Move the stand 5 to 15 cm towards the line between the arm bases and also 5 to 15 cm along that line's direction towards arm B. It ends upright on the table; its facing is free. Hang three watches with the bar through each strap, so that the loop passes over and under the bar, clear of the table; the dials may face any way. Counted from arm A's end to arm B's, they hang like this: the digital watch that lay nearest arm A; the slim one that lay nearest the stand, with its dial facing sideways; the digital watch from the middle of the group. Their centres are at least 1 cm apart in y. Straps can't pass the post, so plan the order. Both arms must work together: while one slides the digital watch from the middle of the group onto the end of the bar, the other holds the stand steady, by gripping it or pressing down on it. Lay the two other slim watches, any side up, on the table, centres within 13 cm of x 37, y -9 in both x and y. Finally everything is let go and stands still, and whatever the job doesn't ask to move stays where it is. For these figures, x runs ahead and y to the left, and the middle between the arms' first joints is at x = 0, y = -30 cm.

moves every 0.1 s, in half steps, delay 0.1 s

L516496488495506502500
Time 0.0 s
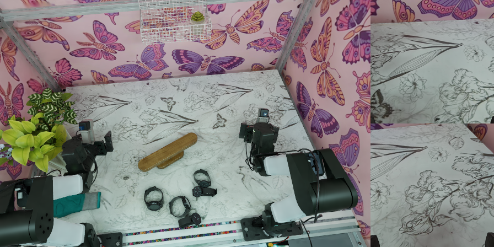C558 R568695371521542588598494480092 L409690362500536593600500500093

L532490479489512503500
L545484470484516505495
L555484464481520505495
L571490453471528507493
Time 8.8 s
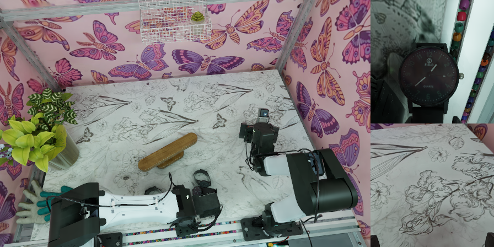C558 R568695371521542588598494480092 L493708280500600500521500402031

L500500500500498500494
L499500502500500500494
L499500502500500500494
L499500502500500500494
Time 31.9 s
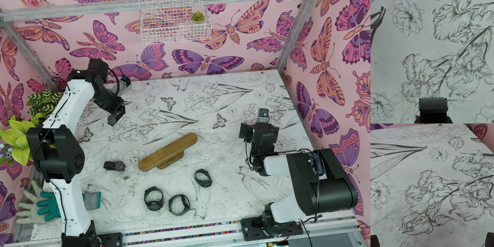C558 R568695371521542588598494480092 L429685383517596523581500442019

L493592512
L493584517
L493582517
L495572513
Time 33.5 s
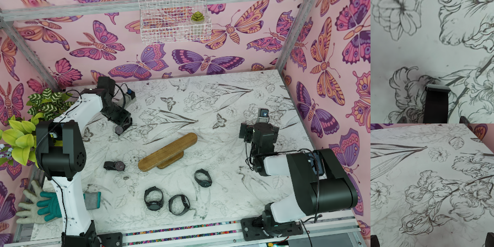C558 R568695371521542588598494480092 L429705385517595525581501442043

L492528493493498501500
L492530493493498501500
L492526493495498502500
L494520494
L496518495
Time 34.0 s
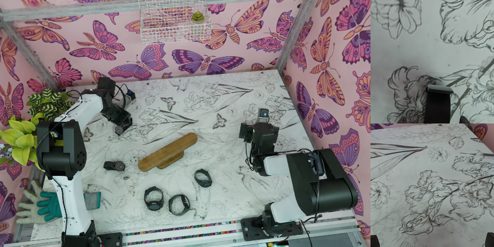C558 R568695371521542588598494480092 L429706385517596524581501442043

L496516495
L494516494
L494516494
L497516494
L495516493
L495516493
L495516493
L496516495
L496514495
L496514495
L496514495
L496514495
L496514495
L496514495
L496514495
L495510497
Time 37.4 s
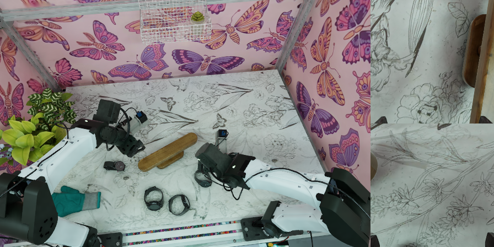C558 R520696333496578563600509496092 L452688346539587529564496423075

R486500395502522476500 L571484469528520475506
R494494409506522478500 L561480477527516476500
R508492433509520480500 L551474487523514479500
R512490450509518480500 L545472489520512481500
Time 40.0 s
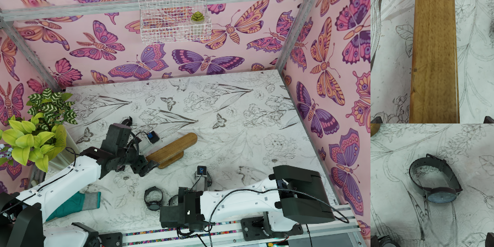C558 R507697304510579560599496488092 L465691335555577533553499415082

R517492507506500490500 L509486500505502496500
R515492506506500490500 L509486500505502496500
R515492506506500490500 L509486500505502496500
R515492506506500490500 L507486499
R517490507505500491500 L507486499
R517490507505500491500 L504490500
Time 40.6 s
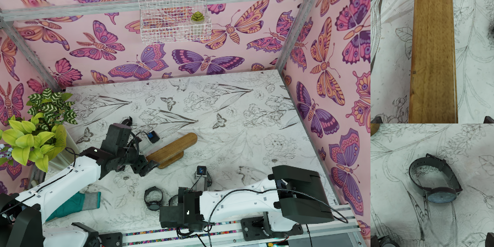C558 R507697304510579560599496488092 L465690335556576534552500415082

R517490507505500491500 L504492500
R515490506505500491500 L504494500
R515490506505498491500 L504494500
R515490506505500491500 L504494500
R517490507505500491500 L504494500
R517490507505500491500 L504494500
R515490506505500491500 L503494499
R515490506505498491500 L503496499
R515490506505500491500
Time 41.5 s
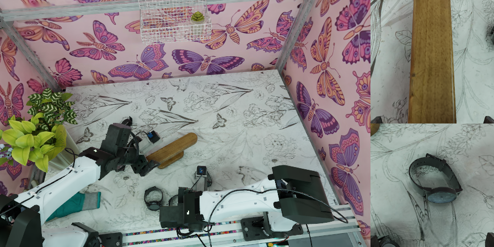C558 R507697304510579560599496488092 L466689335557575534552500414082

R517490507505500491500
R517490507505500491500
R515490506505500491500
R515490506505498491500
R515490506505500491500
R515490506505500491500
R517490507505500491500
R517490507505500491500
R517490507505500491500
R515490506505498491500
R515490506505498491500
R513492505507500492500
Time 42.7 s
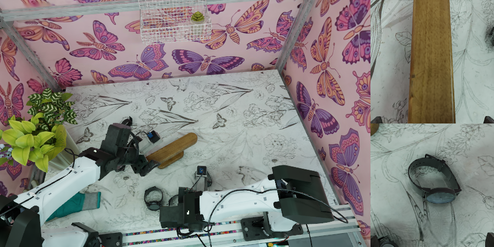C558 R508697304511579560599495488092 L466689335557575534552500414082

R513492505506500494500
R513492505504500493500
R511494504504498493500
R511494504504498493500
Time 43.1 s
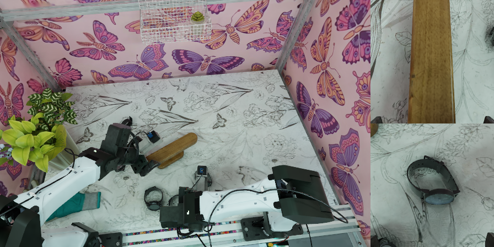C558 R508697305512579561599495488092 L466689335557575534552500414082

R511494504504500493500
R511494504504498493500
R511494504504498493500
R510494503504500493500
R510494503504500493500
R512502523502514497500 L523508513
R514512545501530498500 L544514527
R515520559498542499500 L550528533
R513526562496546502500 L541534542
R509528558494546506500 L525534542505494503500
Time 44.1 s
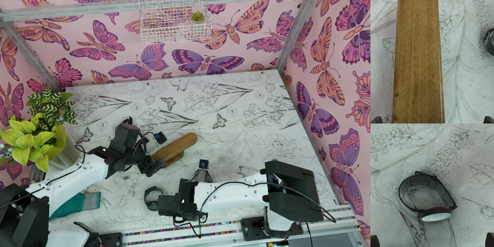C558 R509699312521578559596494474092 L472693335558575530549497413082

R507530552493548508500 L519532540506494501500
R507536541494538506500 L514528536506494501488
R507540529494528506500 L510524531506494501488
R507532511495514504500 L505516524505494503493
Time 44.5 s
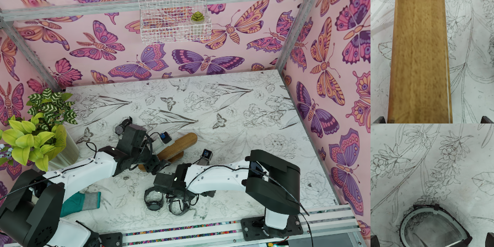C558 R510704322532580551587497451092 L476698339559575532550498413071

R506532506496508502500 L500512516504496505500
R508534502 L498512512502496504500
R514538499495504497500 L494514510500496504500
R516536495494502494500 L495516509500496504500
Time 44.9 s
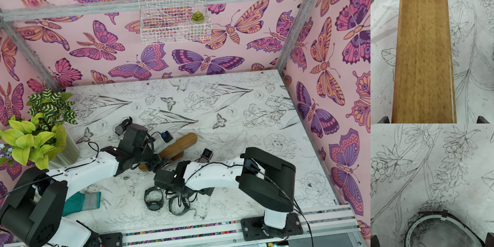C558 R510707323531580551586499449092 L477698340559573533550499413071

R512532491495502497500 L493516508499496506500
R507530488 L493518508499496506500
R505526487 L492518507499496506500
R505528487 L492518507499496506500
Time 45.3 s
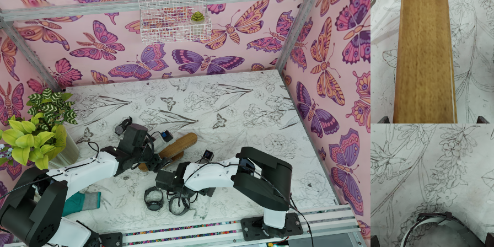C558 R511709323532580550586498449092 L477697340559573534550499413071

R505532487 L493518508499496506500
R505532487 L492518507499496506500
R505530487 L492518507499496506500
R501528487495504502500 L492518507499496506500
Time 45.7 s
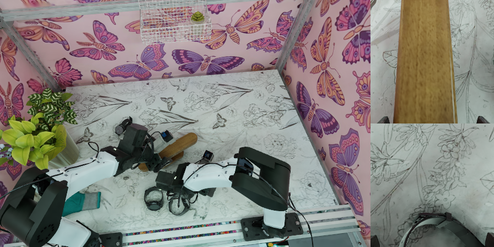C558 R511710323533579551586497449092 L477697340559573534550499413071

R501528487494504503500 L492518507499496506500
R501528487494504503500 L493518505499496506500
R501528487494504503500 L493516505497496505500
R501528487494504503500 L495512504
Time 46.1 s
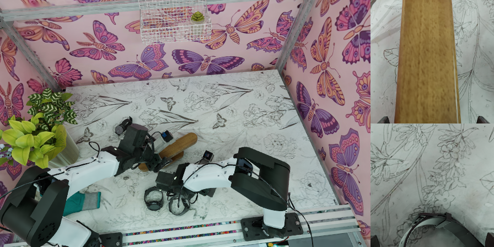C558 R511710323533579551586497449092 L476699341558574534551500414071

R501528487494504503500 L496508502
R501528487494504503500 L496506502
R501528487494504503500 L496506502
R501528487494504503500 L496506502
R501528487494504503500 L496506502
R501528487494504503500 L496506502
R501528487494504503500 L496506502
R501528487494504503500 L496504502
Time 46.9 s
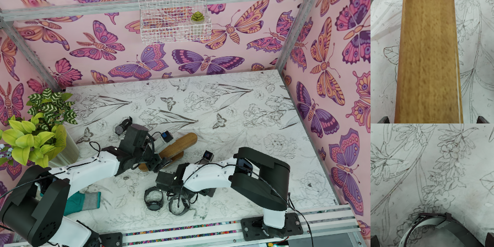C558 R511710323533579551586497449092 L476699341557574534551500414071

R501528487494504503500 L498502503
R501528487494504503500
R501528487494504503500
R501528487494504503500
R501528487494504503500
R501528487494504503500
R501528487494504503500
R501528487494504503500
R501528487494504503500
R501528487494504503500
R501528487494504503500
R501528487494504503500
R501528487494504503500
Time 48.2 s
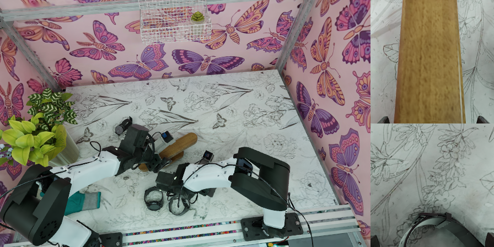C558 R511710323533579551586497449092 L476700341557575534552499414071

R501528487494504503500
R501528487494504503500
R501528487494504503500
R501528487494504503500
R501528487494504503500
R501528487494504503500
R501528487494504503500
R501528487494504503500
R501528487494504503500
R501528487494504503500
R501528487494504503500
R501528487494504503500
R501528487494504503500
R501528487494504503500
R501528487494504503500
R501528487494504503500
R501528487494504503500
R501526487494504503500
R501528487494504503500
R501528487494504503500
R501528487494504503500
R501528487494504503500
R501528487494504503500
R499502493496502502500
R499478497500500500500
R492472482
R487470470497502501500
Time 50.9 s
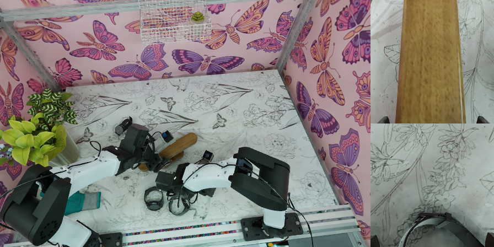C558 R511710323533579552586497449092 L476700341557575534552500414071

R492474466
R501480466494504499500
R506486469494506499500
R506486469494504499500
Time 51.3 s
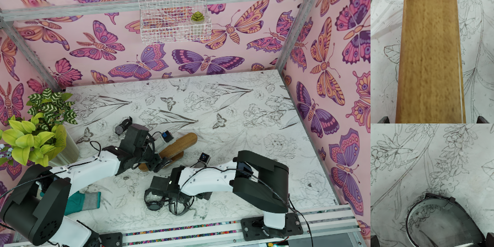C558 R507707319531580552586499450092 L476700341557575534552500414071

R507488476495504497500
R508488477495504497500
R507488479495504497500
R508488477493502496500
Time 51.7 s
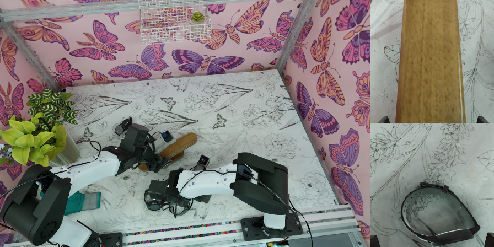C558 R506706317531580551586500449092 L476700341557575534552500414071

R508488477493502496500
R508490477494502494500
R510490483496502495500
R512492486496502495500
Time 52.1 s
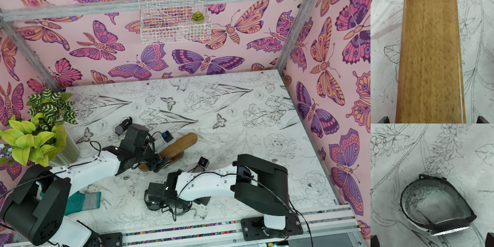C558 R505705314530581551586500449092 L476700341557575534552500414071

R515494490496504495500
R514494492496502495500
R514494492496502495500
R514494492496502495500
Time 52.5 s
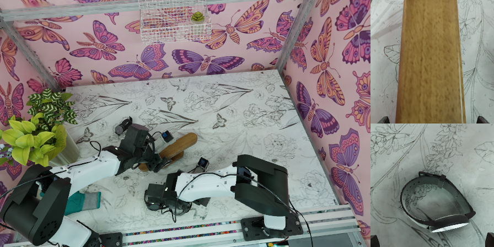C558 R505705314530581550586500448092 L476700341557575534552500414071

R514494492497502494500
R514494492497502494500
R514494492497502494500
R514496492496500495500
R514496492494500494500
R514496492495500493500
R514496492495500493500
R513496494497500494500
R513496494497500494500
R513496494496500495500
R513496494497500494500
R514496492497500494500
R513496494497500494500
R513496494497500494500
R513496494496500495500
R513496494497500494500
R513496494497500494500
R513496494497500494500
R513496494497500494500
R517502503498504495500
R520510514502510497500
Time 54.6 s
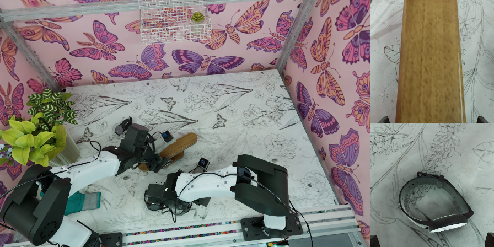C558 R506705314531581550585499448092 L476700341557575534552500414071

R521518523505514498500
R523526529508516498500
R523534529506514497500
R520534525506510497500
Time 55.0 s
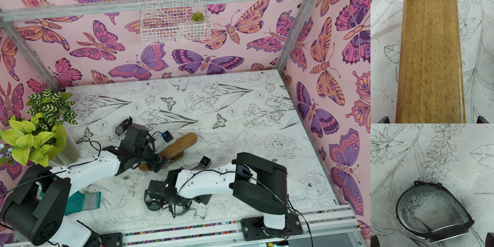C558 R507707317534580549582500442092 L476700341557575534552500414071

R517526519505506498500
R513522517505506498500
R513522517504506498500
R515524518505506496500
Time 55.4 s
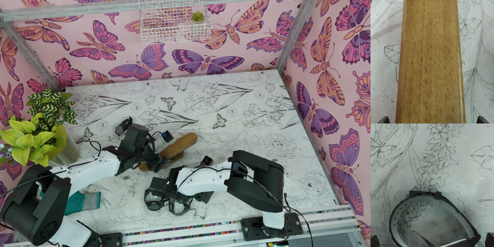C558 R508710319535580548580501440092 L476700341557575534552500414071

R514520515505504496500
R515522511505504496500
R515522511505502496500
R515520511503502495500
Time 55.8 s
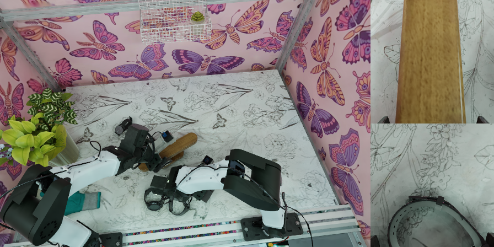C558 R509712320536580548579501439092 L476700341557575534552500414071

R515516511503502495500
R513512510503502495500
R511510509
R512508507503500495500
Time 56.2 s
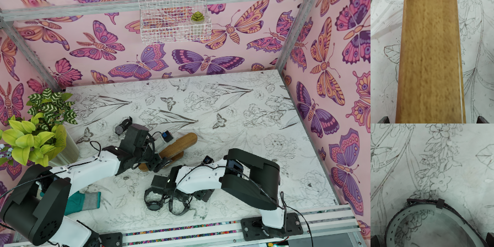C558 R509713320536580547578501438092 L476700341557575534552500414071

R512508507
R512508507
R512508507
R512508507503500495500
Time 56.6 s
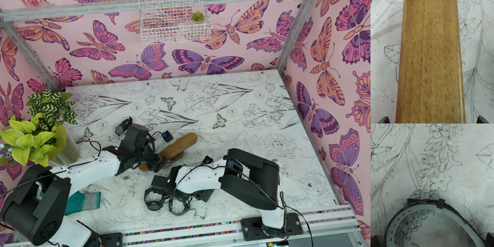C558 R509713320536580547578501438092 L476700341557575534552500414071

R512506507503500495500
R510506506
R510506506
R511506504
R511506504
R510504503
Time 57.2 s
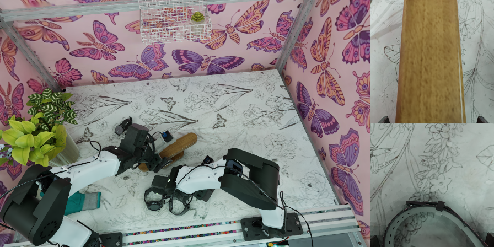C558 R509713320536580548578502438092 L476700341557575534552500414071

R509504505
R509504505
R509504505
R509504505
R509504505
R507504504
R505504503
hold
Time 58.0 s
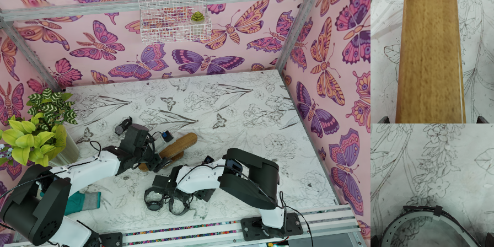C558 R510714321538579548578501438092 L476700341557575534552500414071

hold
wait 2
R501500498501500498495 L500500500500500500495
R501500498500500500495 L500500500500500500495
R501500498500500500491 L501500498500500500491
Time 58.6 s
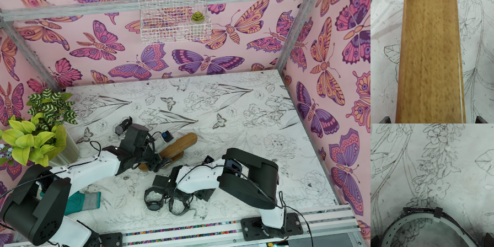C558 R511714321538579549578501438089 L476700341557575534552500414068

R501500498500500500491 L500500500500500500491
R498500499500500500491 L500500500500500500491
R498498499500500500491 L498500499500500500491
R498498499500500500491 L500500500500500500491
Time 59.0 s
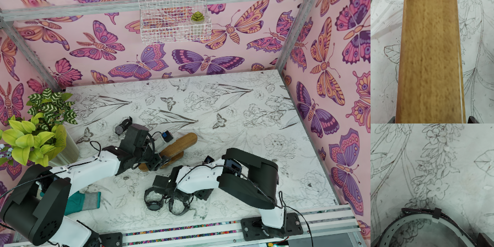C558 R511714321538579548578501438076 L476700341557575534552500414055

R498498499500500500491 L500500500500500500491
R498498499500500500491 L501500498500500500491
R498498499500500500495 L501500498500500500491
R498498499500500500495 L498500499500500500495
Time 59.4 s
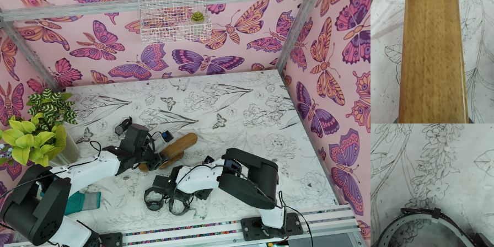C558 R511714321538579549578501438074 L476700341557575534552500414049

R498498499500500500495 L498500499500500500495
R498464499498496499506 L498502499500500500495
R498430499498494496500 L501500498500500500506
R502402505494492499500
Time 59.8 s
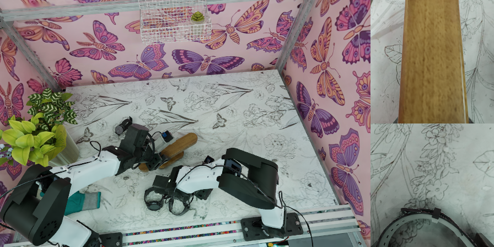C558 R511712321539578548578499438074 L476700341557575534552500414049

R506382513492492502500
R527392529479498520500
R545410542465504533500
R555430549456506546500
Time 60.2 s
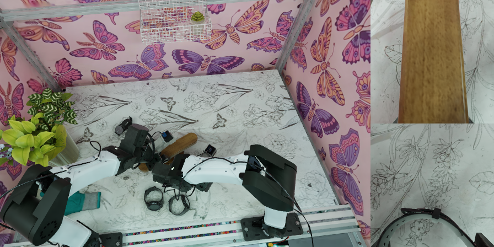C558 R513696327533584544577503436074 L476700341557575534552500414049

R550444546450504552500
R532462546449498558500
R514470549448496567500
R494476559450496575500
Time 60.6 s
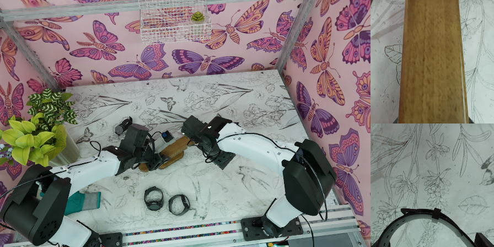C558 R525690337518596523568504427074 L476700341557575534552500414049

R480480567452496581500
R466504573451496583500
R456522574451496583500
R448528572455498583500
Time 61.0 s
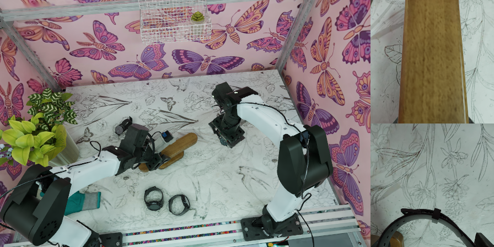C558 R530691351487599498559506420074 L476700341557575534552500414049

R442524573460502583500
R442510561467504575500
R444500551472504569500
R442486522482502552500
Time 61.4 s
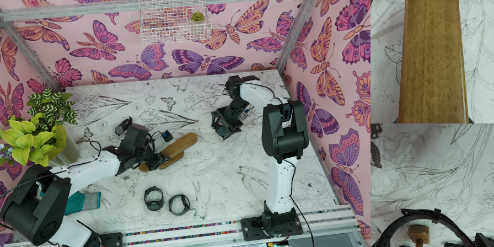C558 R526701365455586477553504415074 L476700341557575534552500415049

R439480502490502538500
R442474488496500528500
R443476486499500522500
R449480485499502518500
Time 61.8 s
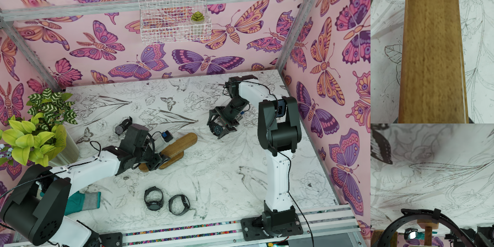C558 R521702365447580472552506415074 L476700341557575534552500415049

R456480489500502516500
R466474499505504516500
R471470507507504516500
R475470507507504516500
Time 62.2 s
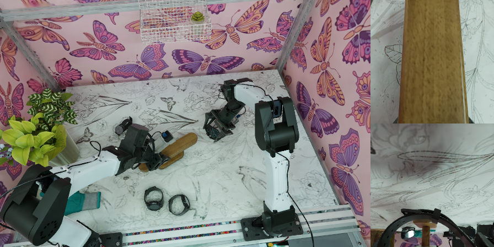C558 R519703363446579470552504415074 L476700341557575534552500415049

R475466507507504516500
R476466505507502516500
R476464505506502515500
R476464505507502516500
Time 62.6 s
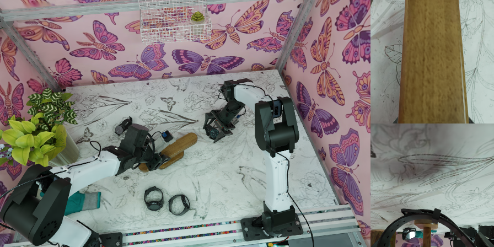C558 R519704363446579471552504415074 L476700341557575534552500415049

R476464505507502516500
R476464505507502516500
R476464505506502515500
R477464503506502515500
R479466504506502515500
R482468504506502513500
R484470505506502513500
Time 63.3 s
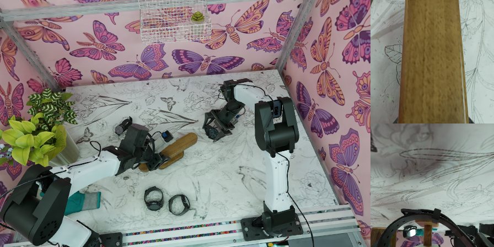C558 R518703363445578471552505414074 L476700341557575534552500415049

R484470505505502512500
R484472505505502512500
R484472505505502512500
R484472505506502510500
R485472506506502510500
R485472506506502510500
R485472506506500510500
R485472506506500510500
R485472506506500510500
R485472506506500510500
R485472506506500510500
